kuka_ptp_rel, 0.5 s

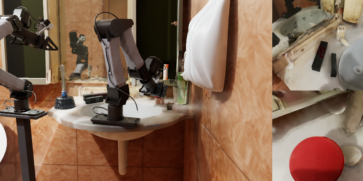R joints -27 79 19 25 -13 -9, 321 -345 61, 81 -15 -56, -20 -98 -2, 88. L joints 7 27 56 -60 35 20, 166 157 303, 77 -48 -43, -53 -85 -1, 59. Camera -885 -560 331, 95 26 -20, 26 -96 0

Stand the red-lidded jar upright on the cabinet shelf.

R: PTP_REL {A1 1.32, A2 10.83, A3 4.16, A4 5.33, A5 0.55, A6 0.72}
R: GRIP(89.6)
L: GRIP(59.8)
